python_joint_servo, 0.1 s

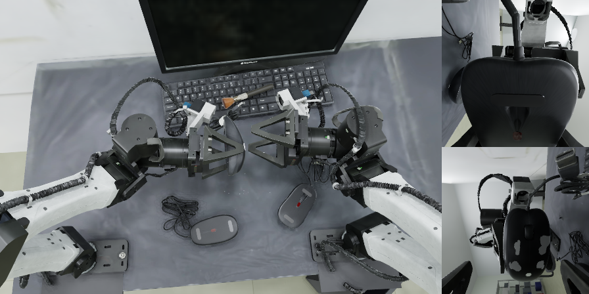R joints 19 63 17 43 -64 89, 196 -79 206, 11 99 -3, -4 -2 -100, 93. L joints -45 82 29 46 48 -89, 170 -37 192, -6 -99 -8, 8 -9 99, 62. Camera -16 -2 821, 31 -1 -95, -5 -100 0
right.servo_j([0.339, 1.101, 0.296, 0.751, -1.112, 1.558])
right.gripper.move(0.093)
left.servo_j([-0.782, 1.438, 0.515, 0.798, 0.844, -1.562])
left.gripper.move(0.062)

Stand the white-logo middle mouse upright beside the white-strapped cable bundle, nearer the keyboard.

right.servo_j([0.347, 1.108, 0.295, 0.798, -1.071, 1.569])
right.gripper.move(0.094)
left.servo_j([-0.769, 1.418, 0.491, 0.910, 0.867, -1.577])
left.gripper.move(0.048)
